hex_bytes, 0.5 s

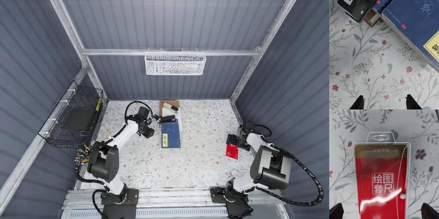R 476 864 395, 12 96 26, 92 -1 -38, 92. L -105 796 449, 24 93 26, 71 1 -71, 51. Camera 913, 0 78 63, 100 0 0

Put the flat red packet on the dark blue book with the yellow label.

8067F97FA80780480A0008018047FF7FC8047F9700
